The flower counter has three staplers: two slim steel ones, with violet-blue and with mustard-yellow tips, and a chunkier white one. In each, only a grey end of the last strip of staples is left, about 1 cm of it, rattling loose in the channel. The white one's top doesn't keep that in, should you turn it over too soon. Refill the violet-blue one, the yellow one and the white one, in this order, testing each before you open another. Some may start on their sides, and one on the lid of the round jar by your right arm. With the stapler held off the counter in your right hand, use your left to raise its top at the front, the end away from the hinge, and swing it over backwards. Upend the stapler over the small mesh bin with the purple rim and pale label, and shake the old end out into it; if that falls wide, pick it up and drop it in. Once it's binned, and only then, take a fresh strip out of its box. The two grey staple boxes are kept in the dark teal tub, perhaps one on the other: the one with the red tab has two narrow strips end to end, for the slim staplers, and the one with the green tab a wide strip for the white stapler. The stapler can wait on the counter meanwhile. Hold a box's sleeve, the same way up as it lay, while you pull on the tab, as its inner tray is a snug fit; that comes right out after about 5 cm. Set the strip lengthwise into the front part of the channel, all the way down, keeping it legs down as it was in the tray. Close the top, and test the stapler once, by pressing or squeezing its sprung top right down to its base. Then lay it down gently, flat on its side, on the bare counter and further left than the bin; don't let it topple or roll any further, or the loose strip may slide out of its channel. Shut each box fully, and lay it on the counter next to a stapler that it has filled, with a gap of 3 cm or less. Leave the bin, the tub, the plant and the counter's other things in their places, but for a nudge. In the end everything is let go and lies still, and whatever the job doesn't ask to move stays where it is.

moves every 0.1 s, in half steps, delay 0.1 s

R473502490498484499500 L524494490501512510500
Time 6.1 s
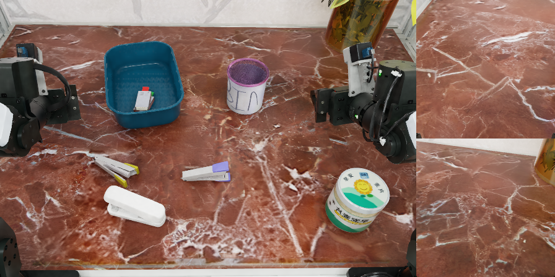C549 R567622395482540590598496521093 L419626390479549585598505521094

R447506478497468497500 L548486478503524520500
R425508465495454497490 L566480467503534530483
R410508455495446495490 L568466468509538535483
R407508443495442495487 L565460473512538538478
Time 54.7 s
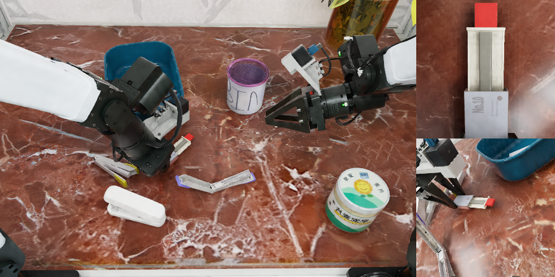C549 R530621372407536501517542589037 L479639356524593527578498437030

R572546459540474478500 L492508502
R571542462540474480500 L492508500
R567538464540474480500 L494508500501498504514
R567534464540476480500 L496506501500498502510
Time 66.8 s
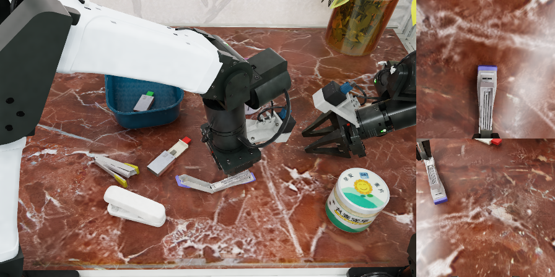C549 R548631365415552502502501600037 L514631347516599506539500408007

hold
L501508506500504502500
L502514510
L505518513500506502500
L506522515500506502500
L508526515499506502500
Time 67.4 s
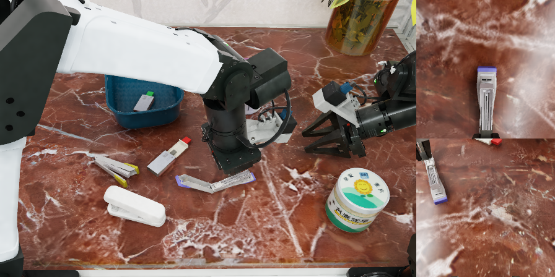C549 R548631365415552502502501600037 L514632347516598507536501407007

L507524513
L505518513
L507510511
L508508508
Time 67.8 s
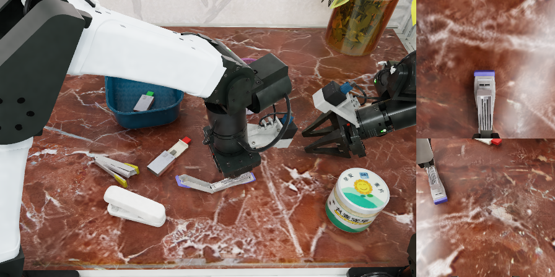C549 R548631365415552502502501600037 L515634347515599506534500406007

L508508506
L510508506
L510508506
L508508506
L508508506
L508508506
L508508506
L508506506
L505504505
hold
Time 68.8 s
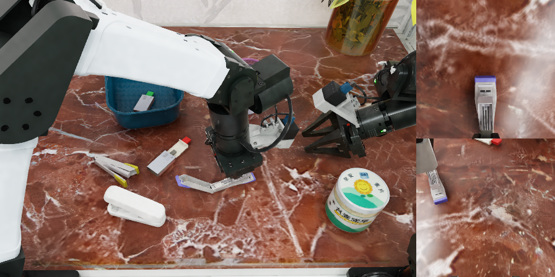C549 R549631365415552502502501600037 L516635348515599506534500406007

hold
hold
hold
L500502500
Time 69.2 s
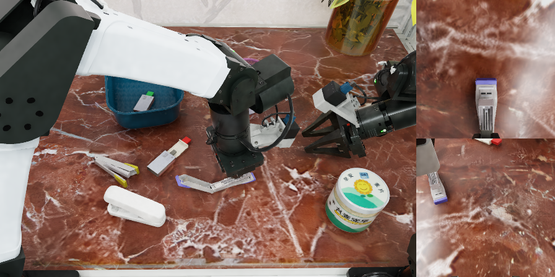C549 R549631365415552502502501600037 L516635348515599506534500406007

L500506500
L500510502
L502512501
L500508500
L500504500
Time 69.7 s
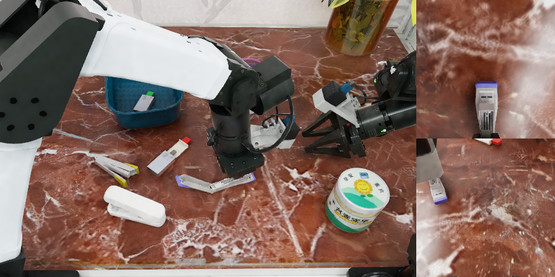C549 R549631365415552502502501600037 L516636348515599506535500406007

hold
hold
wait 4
L498502499500500500514
L498502499500500500507
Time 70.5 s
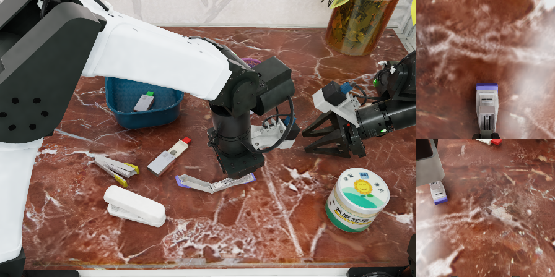C549 R549631365415552502502501600037 L516636348515599506535500406009

hold
L497502497
L497502497
L495502497
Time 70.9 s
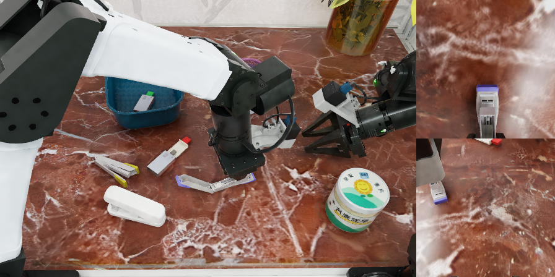C549 R549631365415552502502501600037 L517636348516599506535500406014

L495502497
hold
hold
L500482500
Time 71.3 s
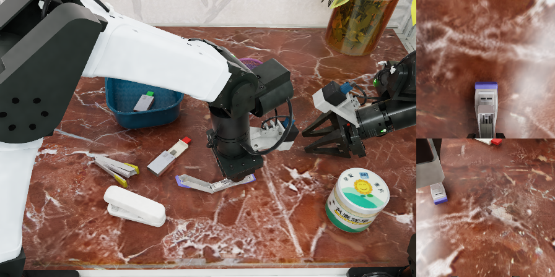C549 R549631365415552502502501600037 L516637348515599505535500406014

L496466499
L494452500
L494438500
L500440502
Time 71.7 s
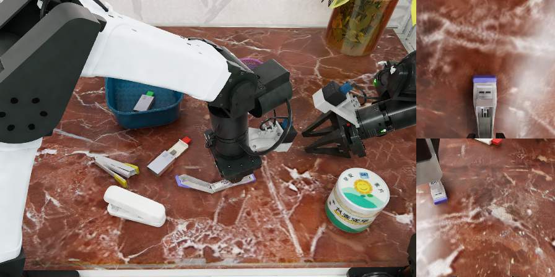C549 R549631365415552502502501600037 L514636347513599504535499406014

L505448503505502495500
L505464503
L503472503
L503474505
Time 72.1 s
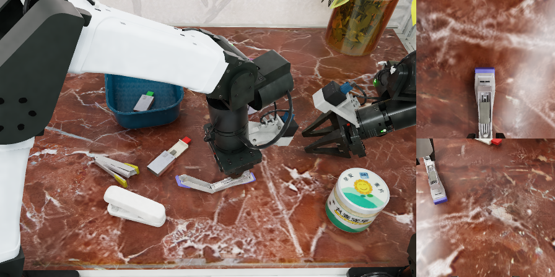C549 R549631365415552502502501600037 L514632347513599505535500406014

L505472505
L505474505
L505478505
L503490503
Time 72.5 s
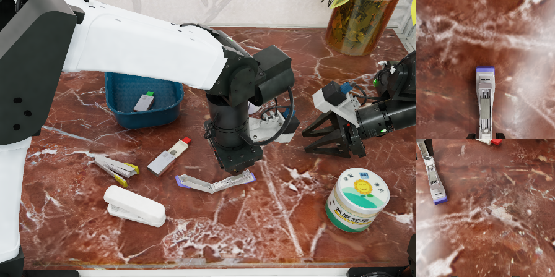C549 R549631365415552502502501600037 L515630347515599505535500406014

hold
L498504500
L498504500
L498504500
L500504500
L500504500
L500504500
hold
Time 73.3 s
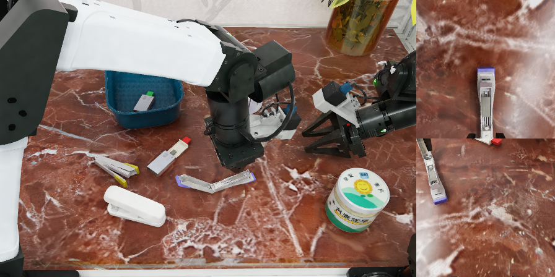C549 R549631365415552502502501600037 L515628347516599506534500406014

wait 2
L484488508513506503509
L468474518526514506509
L452460524539518507524
L448448530545522505519
R480496485500486500509 L449444534549524506528
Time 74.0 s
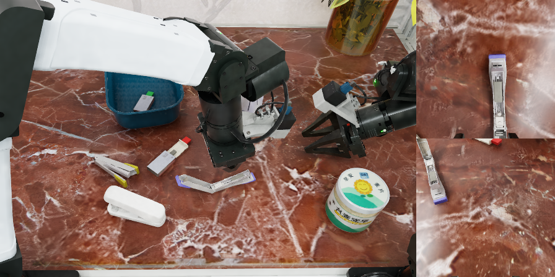C549 R549631365415552502502501600037 L510625349514598515528511405036

R462492470500470500509 L450448537549524508518
R444488458500456500513 L448452540550524510528
R437488454500450500508 L450454539550524510519
R445498452498448499500 L450452539551524508526
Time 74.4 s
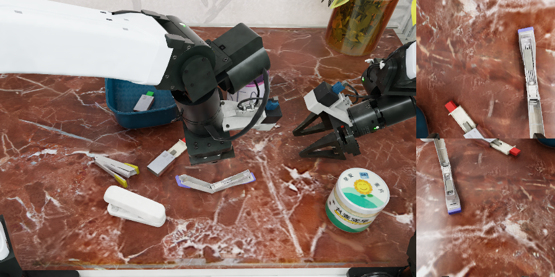C549 R543629362415552490489500599052 L502617353514593534515532407072

R453506454496450499500 L451450541551524508516
R473508468496464499500 L451446543553524507509
R490508478496478499500 L452444547553522507500
R500504484498490499500 L469460539540516504500
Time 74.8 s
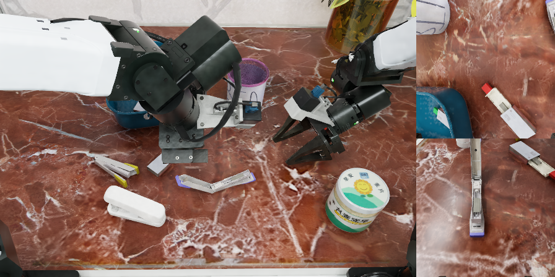C549 R535629357419552472467500594054 L494610357517583552501553415093

R502504491498494499500 L474462535536514503500
R500504494 L478466534534512504500
R500504494 L472468530534512504500
R499504496 L480474526527508501500
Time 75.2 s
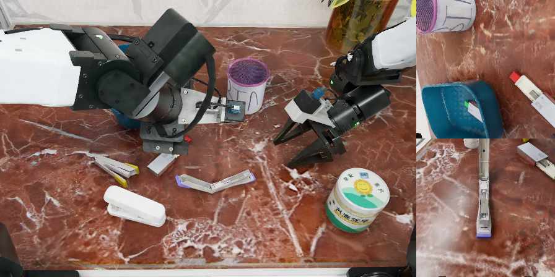C549 R536629356420552470465500594054 L490605360521575563492566425093

R500504498 L485474522525506500500
L487478522520506499500
L485480520520506499500
L484480518518504499500
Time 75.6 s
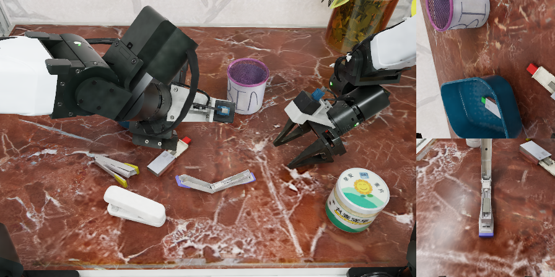C549 R536629355421552468464501593054 L487602362523569569487572432093

L488480517518504498500
L490482517518504498500
L487482516518504498500
L491486513514502497500
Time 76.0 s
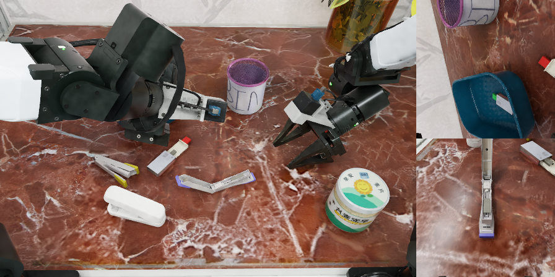C549 R536629355421552468464501593054 L485599364525564573484576438093

L497488511511500495500
L499492511507498494500
L498498509505498495500
L498498509505498495500
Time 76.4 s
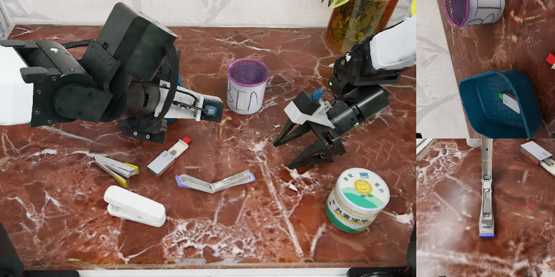C549 R536629355421552468464501593054 L484598364526562574483578440093

L498498507505498495500
L500498506503498495500
L501494504
L501496504
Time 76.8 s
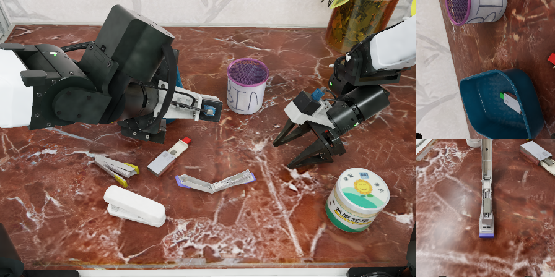C549 R536629355421552468464501593054 L484598365526561575484579441093

hold
hold
hold
hold
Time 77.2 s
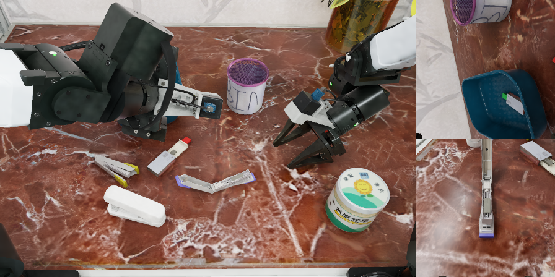C549 R536629355421552468464501593054 L484598366526560576485580442093

R482514494
R466528488
R452542483
R448548482
R460536496501506504500
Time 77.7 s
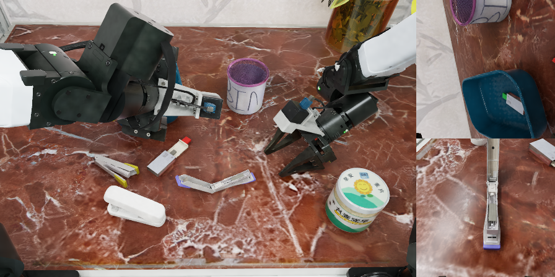C549 R531634352423553466461503592054 L484598366526560576485580442093

R470520505503508505500
R483506513504508507500
R488500509502506508500
R486500501501504506500
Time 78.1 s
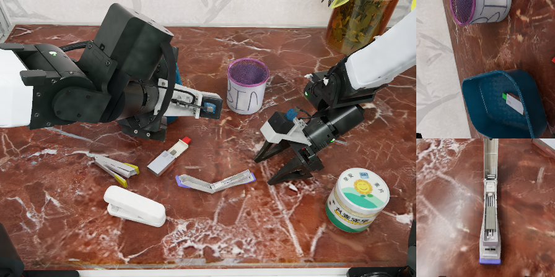C549 R527638352423554467462503593054 L484598366526560576485580442093

R480504495500504506500
R475508490500502506500
R473508490500504506500
R474504496500504508500
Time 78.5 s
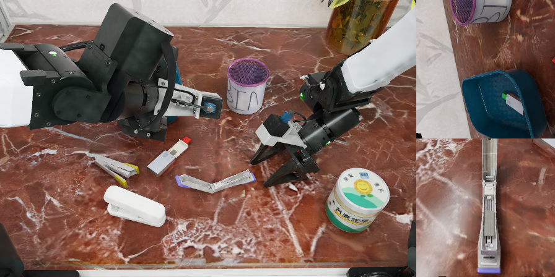C549 R525639351423555467463503593054 L484598366526560576485580442093

R479502499500504508500
R486498501502504508500
R490498501500502508500
R493496498500502506500
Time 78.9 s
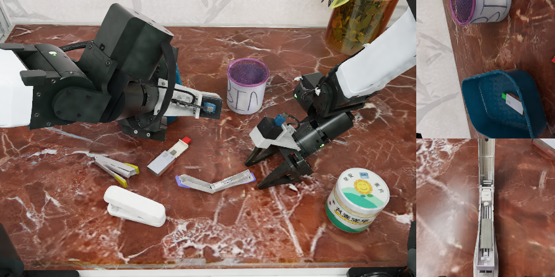C549 R523640351423555468463502593054 L484598366526560576485580442093

R493496498500502506500
R493500498500502506500
R495504497501502506500
R496504499
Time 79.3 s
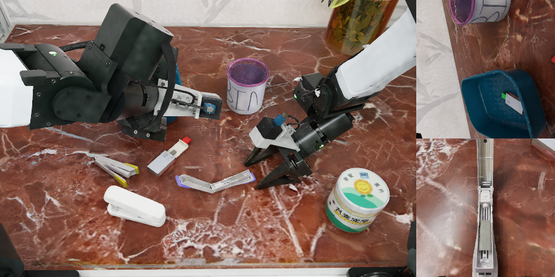C549 R523640351422554468464502593054 L484598366526560576485580442093

R498504499
R498504499499500502460
R499504496499500502460
R499504496499500502465
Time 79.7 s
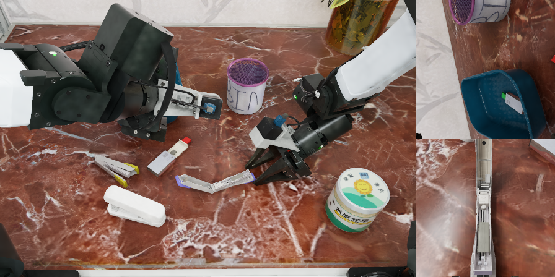C549 R522640351421553469464502593027 L484598366526560576485580442093

R500504498500500500483
R500504498500500500484
R501504498500500500484
hold
